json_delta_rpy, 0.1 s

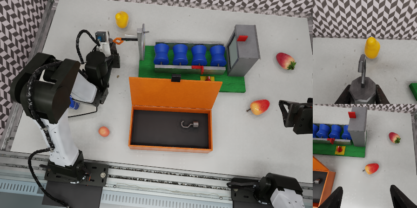R 219 -293 264, 72 12 -69, 16 -99 0, 70. L 464 265 74, 97 4 -25, 4 -100 0, 31. Camera -11 50 799, 33 2 -94, 10 -99 1

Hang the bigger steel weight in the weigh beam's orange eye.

{"left": {"position": {"x": -0.5, "y": -5.9, "z": 0.0}, "rotation": {"roll": 0.1, "pitch": 0.1, "yaw": -0.7}, "grip": 0.00}}
